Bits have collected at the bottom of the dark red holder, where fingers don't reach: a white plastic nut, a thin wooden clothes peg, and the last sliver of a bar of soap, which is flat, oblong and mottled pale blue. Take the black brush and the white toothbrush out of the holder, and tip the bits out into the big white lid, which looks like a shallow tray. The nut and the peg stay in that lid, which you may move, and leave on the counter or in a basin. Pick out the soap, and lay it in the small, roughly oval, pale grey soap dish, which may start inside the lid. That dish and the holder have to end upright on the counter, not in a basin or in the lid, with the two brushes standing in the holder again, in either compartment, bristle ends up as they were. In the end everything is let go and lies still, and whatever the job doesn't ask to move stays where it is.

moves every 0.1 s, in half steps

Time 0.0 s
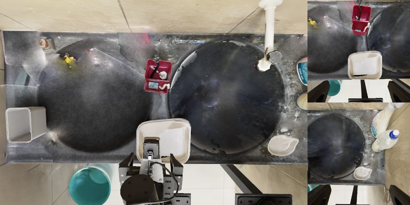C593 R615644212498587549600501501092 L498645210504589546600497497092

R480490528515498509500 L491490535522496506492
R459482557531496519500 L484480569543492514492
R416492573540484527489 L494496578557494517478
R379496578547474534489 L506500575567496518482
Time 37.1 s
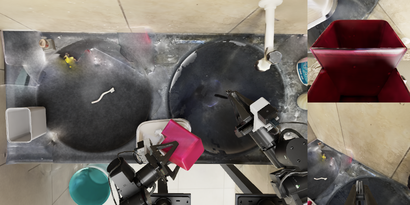C593 R551653249444528578582505558012 L520681203576522561467432566079

L460486589606510623500
L449482606610506628500
L440476617612502630500
L435474625609496632500
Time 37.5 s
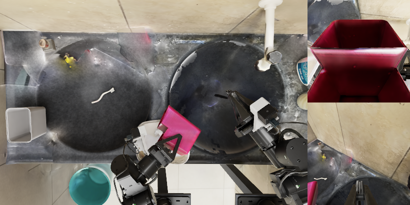C593 R551653249444528578582505558012 L516683215567532567519405526079

L431472631607492631500
L429472633604486629500
L427470632602480629500
L423474634592470626500
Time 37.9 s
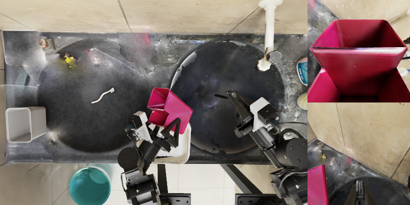C593 R551653249444528578582505558012 L510685231551534579565425491079

L419474632584462623500
L422474636575452617500
L426468638571446612500
L445468636564446596500
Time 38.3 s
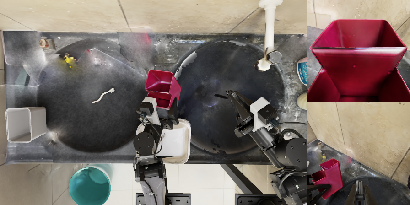C593 R551653249444528578582505558012 L506696246527537589593466486079

L454460637563450584500
L462458615559458561500
L466468590553466543500
L465480555544472528500
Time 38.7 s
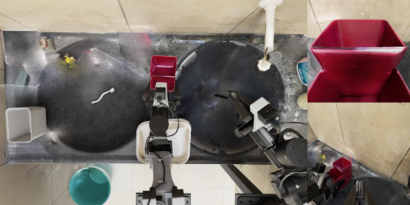C593 R551653249444528578582505558012 L506707259510534594599492492079

L469488538537478519500
L472480528531482515500
L476484520525482512500
L477494514515482511500
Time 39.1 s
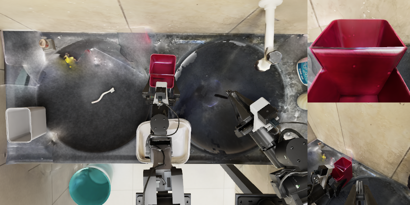C593 R551653249444528578582505558012 L505709262508526596600496493079

L477506512509484509500
L477504510507484509500
L477502508505484508500
L479502506503484508500
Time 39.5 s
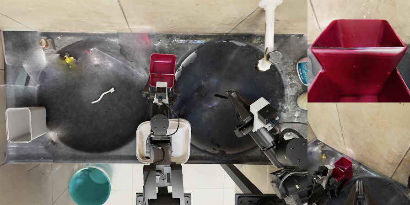C593 R551653249444528578582505558012 L505710262508524597600497493079

L479502506503484506500
L477502506503484506500
L477502506503484506500
L480502504503484506500
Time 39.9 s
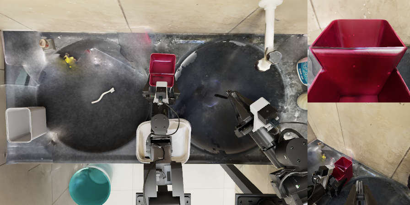C593 R551653249444528578582505558012 L505710263506523597600498494079

L480502502501484506500
L480500500502486504500
L482500500500490504500
L486500499500494502500
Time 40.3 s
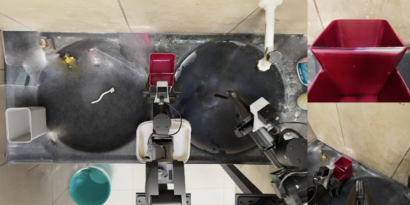C593 R551653249444528578582505558012 L504710263502522597600500498079

L490500499
L494500500
L496500500
L496500500
L496500500
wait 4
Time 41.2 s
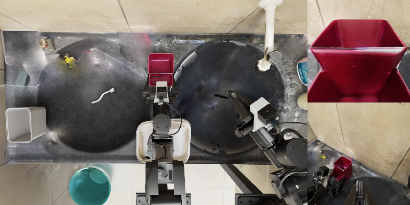C593 R551653249444528578582505558012 L503710263501522597600500499079

hold
hold
hold
hold
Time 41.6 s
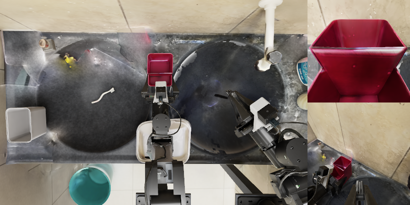C593 R551653249444528578582505558012 L503710263500522597600500500079

R493502507496502498500 L502500500500502500514
R485506515492506497500 L502500500500502500514
R462494527494504496500 L504498500500502500509
R441482535494500496500 L512488503
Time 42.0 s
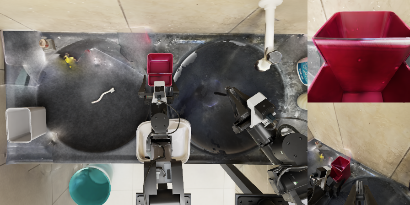C593 R549654252445530578583504556012 L501712262499525597600501501092

R423470536498496496500 L514476495510504499500
R421466536 L515468487512504499500
R423474534498498498500 L513464461508504499500
R425480534496498496500 L513460437506504499500
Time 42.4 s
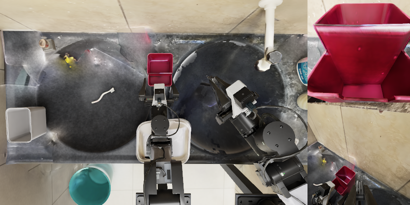C593 R536647258443529577581502559012 L501715258499529596600501501092

R427488534496498496500 L517460421498508502500
R427492534496498496500 L521458421496512504500
R425500532496498496500 L510468429485514509500
R423506532496496496500 L500490430473516514500
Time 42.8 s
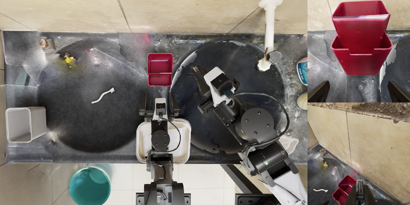C593 R524645265441529576579500561012 L502711246499535594600504499092

R425514532496496496500 L474484446466516519500
R425520530496496496500 L451478458462516523500
R427520528496496496500 L441478467458518525500
R426520526496496498500 L442480477456522526500
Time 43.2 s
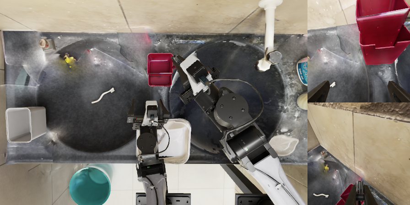C593 R512646270439529574577500563012 L490705241494549587598517497092

R438510519498496500500 L445496481450528526500
R451504514500496502500 L446512477442532525500
R469504505 L438532475432534524494
R482502502 L430548474426536524494
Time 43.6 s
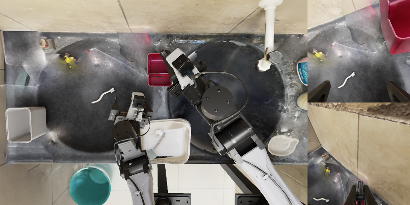C593 R506646273438528573576500565012 L475703242490569572594531483088

R486506499 L432576476418540519488
R486506499 L434592472412542515488
R486506497 L438596477413542513488
R486506499 L438592479415542511488
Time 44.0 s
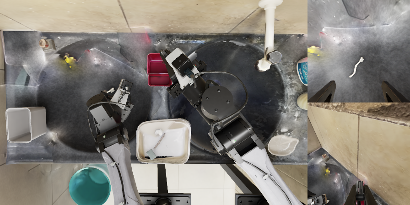C593 R506646273438528573576500565012 L460716245492590542585528456070

R488508497 L447596484421542505488
R492508497 L457602482426540502488
R498506500 L476616478432536494488
L488624475439532489488
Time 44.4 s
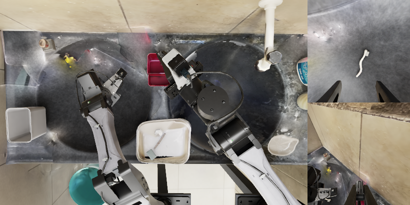C593 R504647273437529573576500565012 L450733251493599514574515435052

L500616474449526486490
L506602476457522484495
L509568483471514488500
L511542491483506489500
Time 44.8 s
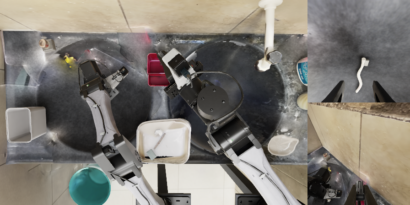C593 R505647273438529573576500565012 L448750252497600499567501426045

L513518485487502491500
L515506485489500491500
L518504479489500491500
L518506477489500491500
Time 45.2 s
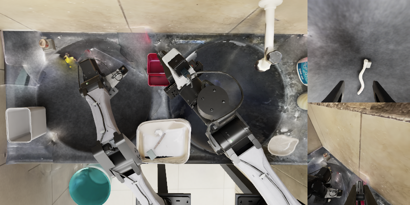C593 R505647273438529573576500565012 L448751253497600499567501426045

L518508475489500491500
L518508477489500491500
L516506479491500493500
L511504485494500496500
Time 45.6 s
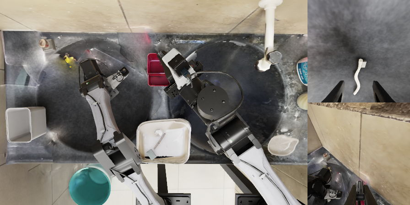C593 R505647273438529573576500565012 L449751251499600496567497426045

L509500493
L506500497
L506500497
L506500499
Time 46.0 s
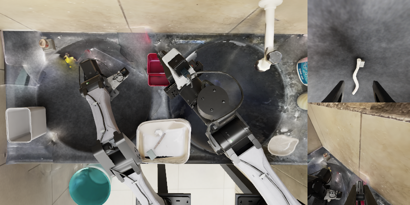C593 R505647273438529573576500565012 L449752250500600494567496426045

L504500498
L504500500
L504498502
L502498502
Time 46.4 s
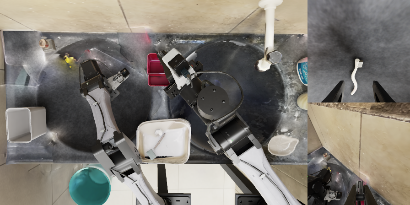C593 R505647273438529573576500565012 L450752250500600493567495426045

L502498502
L500496504
L499494508
L497492510
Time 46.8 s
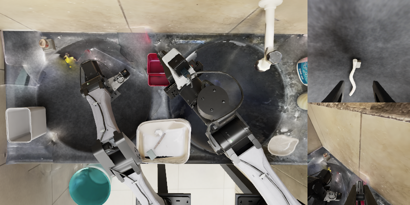C593 R505647273438529573576500565012 L450753249501600493567494426045

L497492510
R496508502500498504500 L493508515506510502500
R490514503499496508500 L488522523510520505500
R492560503488496505500 L488542519508520503500
R494604500474498498500 L493564507504514500500
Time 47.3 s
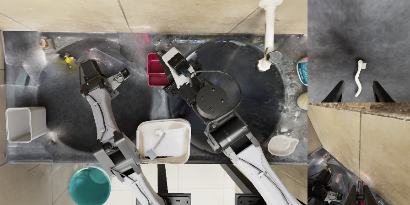C593 R504649273438529573576502565012 L449753251499600496562498422045

R494632505464498495500 L500570498500508498500
R497642514456500494500 L503570492
R500636520454500496500 L503554492498502498500
R504614526456502498500 L503544490496502498500
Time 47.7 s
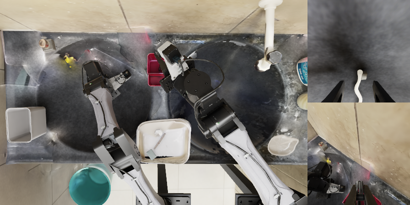C593 R503670277440544567578511562012 L449759251499600496561498421045

R506582525464502501500 L503538488
R504566522468502503500 L505536488
R503556512472502502500 L503530492
R501556506474500500500 L500524494
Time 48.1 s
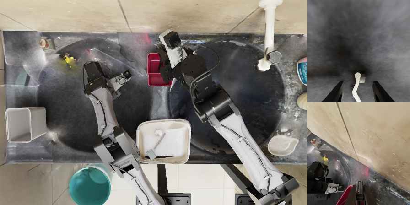C593 R503679282442551564580519558012 L449761250500600495561496421045

R502546504482500499500 L500524494498502498495
R501536508488498499500 L500524494498502498495
R504526504492498499500 L500520496498502498493
R504516500494498500500 L498512500500500500493
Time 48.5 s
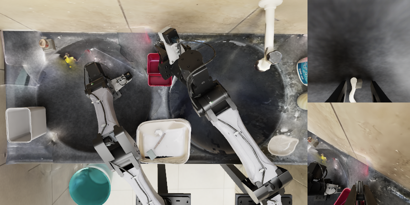C593 R503683284443554562580520556012 L450763249501600494560495420037

R504512496494498500527 L496504504502500500493
R502512494494498500527 L496504502502500500493
R502512494494498500516 L498504502502500500493
R502512494494498500500 L498504502500498500493
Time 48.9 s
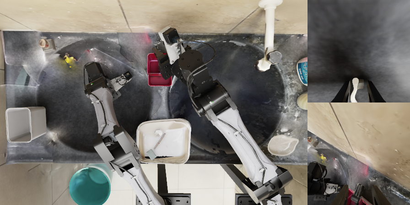C593 R503683284443554562580520556038 L450764250500600494560495420027

R502510494494498501500 L500504500500498500493
R502508496494498501500 L500502498500500500493
R502508498 L502502494498500500493
R502506498 L505502492498500500493
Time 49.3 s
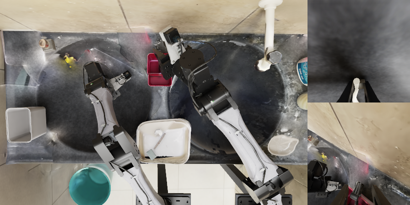C593 R504684284442555560580522556038 L449764251500600496560497420017

L505502492496500500493
L505502490496500500493
L505502490496500498495
L505502490496500498506
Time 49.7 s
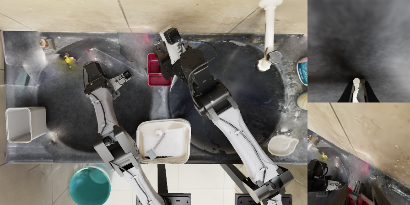C593 R504684283442555560580522556038 L449764251500600496560497420017

R503488492504498500500 L512486481492498495500
R507474487506496500500 L519472469487498493500
R531470466500500496500 L511432489496496496500
R552452450497502492500 L505392508506492497500
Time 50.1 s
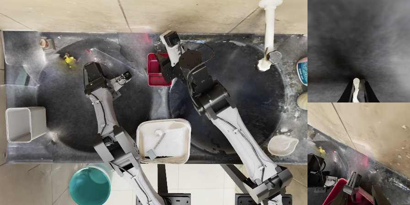C593 R506690280444560557580523555038 L450764249501600493560494420017

R572422430495504490500 L498342526522486502500
R586420411487506483500 L481296557541480509500
R598436388480508476500 L477258560557472515500
R605454368474508472500 L477246560571466518500
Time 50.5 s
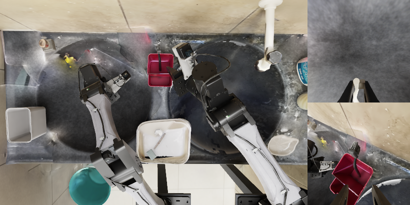C593 R516683267449569551582523552038 L451742249501600503566502425017

R610474357469508465500 L490252549577462512500
R612484355467508463500 L496260548582460509500
R612494357469508463500 L514264553588458501500
R612504355467506461500 L529266557593458496500
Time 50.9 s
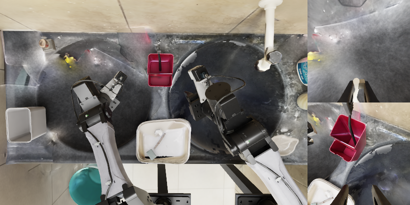C593 R531682248462584539587518546038 L454713249495595532578524442017

R610512357469506461500 L549264556597460490500
R608514360469506461500 L563262557601464486500
R608524358469504461500 L578260557604466485500
R604528358471504461500 L582256555608466485500
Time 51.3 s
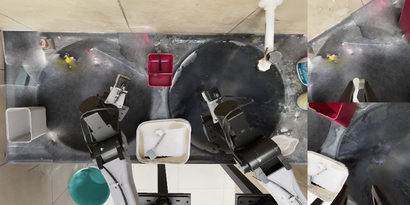C593 R545686230477594524590512542038 L465689250492578562588535468017

R600532362473502462500 L588262553610470477500
R594532365473500464500 L592268550615474473500
R582526382479498468500 L597290544615480465500
R573522398482498472500 L599302538616484461500
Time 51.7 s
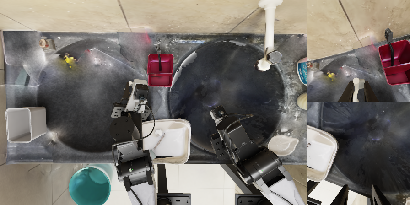C593 R555693213490599511591505540038 L483673254495550586595529488017

R555510420488496481500 L600336532606488459500
R541502441493496485500 L600356526598490458500
R532494458497496490500 L590386524581492467500
R527490466499496490500 L578410525566494473500
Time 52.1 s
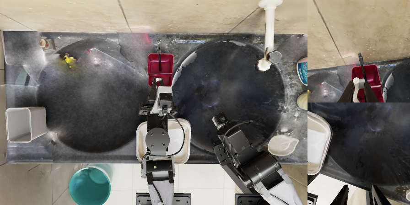C593 R558695208493600506591504541038 L503671258503527596599515493016

R525490468501496492500 L548428524550494482500
R525488468501496492500 L527442518537494487500
R525488468501496492500 L507428513535492491500
R524488472501496492500 L497422508533492493500
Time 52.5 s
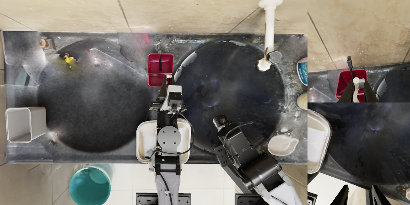C593 R559694207494600506591503541038 L509673260505521598599511492017

R522490476501496492500 L496422506531492495500
R515496485499498492500 L494422505528492496500
R511500491 L494424505528492496500
R504502496 L494426505528492496500
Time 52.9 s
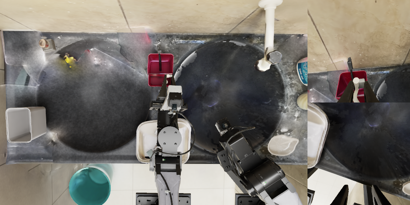C593 R561693205496600507591501542038 L509673260505520598599510493017

R502502498 L496428504526494496500
L498436504522496496500
L498448502518498498500
L500456500514498499500
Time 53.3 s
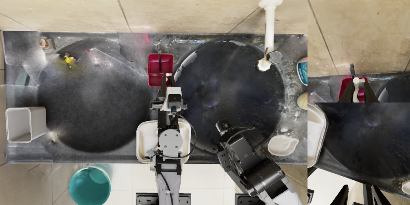C593 R561693204497600506591500542038 L508668261502513599600509497017

L502464500510500501500
L502474500506500500500
L500486500
L500496502
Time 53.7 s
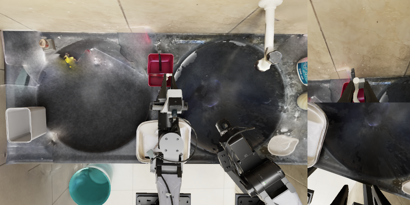C593 R561693204497600506591500542038 L508665260502509600600509497016

hold
hold
hold
hold
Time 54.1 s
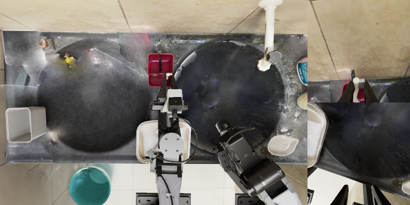C593 R561693204497600506591500542038 L508664261502508600600509498016

L500504500
L500504500
L500504500
L500506500
L500506500
L500506500
L496518498489496507500
L490528495481494514500
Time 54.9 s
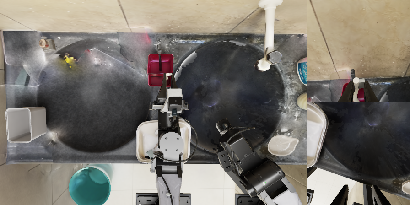C593 R561693204497600506591500542038 L508665261501511599600510498016

L496518498489494513500
L502502500499498510500
L504514502505500506500
L502530502508500505500
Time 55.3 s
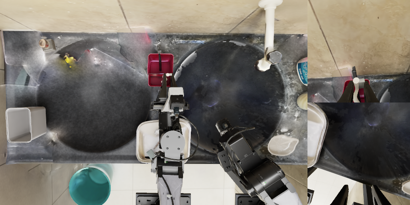C593 R561693204497600506591500542038 L508665261500512599599512499016

L500562502506498504500
L500606498498498504500
L500630494490500505500
L501622492490500505500
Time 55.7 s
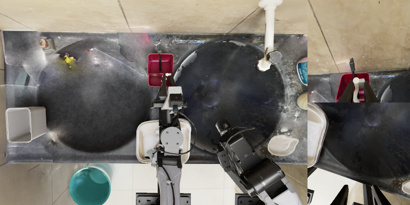C593 R561693204497600506591500542038 L508677261500514599599513499016

L501590492496500504500
L501572492
L501566490496500504500
L501568488492500505500
